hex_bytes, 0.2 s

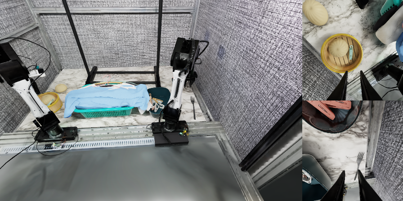R 247 565 792, 8 100 -2, 100 -8 -3, 29. L -661 512 654, 24 96 14, 86 -14 -49, 26. Camera 669, 0 66 75, 100 0 0

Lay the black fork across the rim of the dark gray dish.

6B387A85B8407FA870AC7800800800800800800B6C
